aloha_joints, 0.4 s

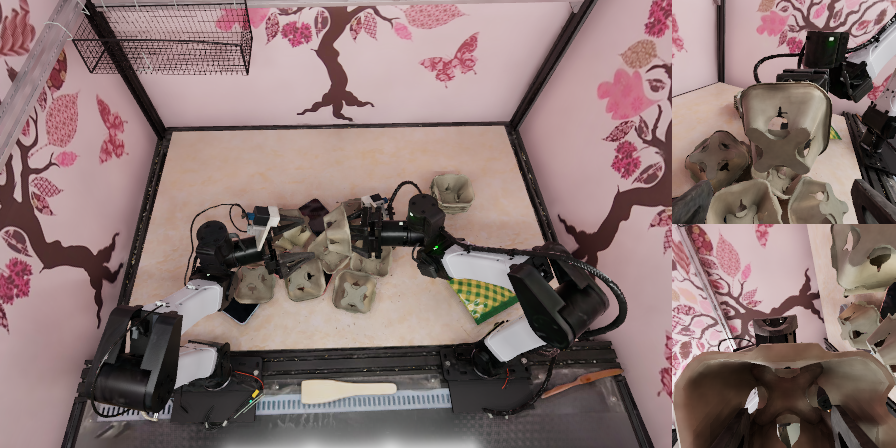R joints 33 89 36 44 -50 96, 256 16 195, 11 99 -11, -25 -8 -97, 53. L joints -11 73 18 53 65 -9, 244 101 200, 23 -97 -3, -95 -24 19, 92. Camera -126 47 917, 49 -2 -87, -4 -100 0
[-0.189, 1.278, 0.317, 0.921, 1.133, -0.154, 0.99, 0.584, 1.553, 0.629, 0.760, -0.867, 1.681, 0.57]

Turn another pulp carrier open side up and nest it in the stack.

[-0.171, 0.904, 0.302, 0.147, 0.981, 0.317, 1.00, 0.497, 1.427, 0.851, -0.011, -0.895, 1.256, 0.71]
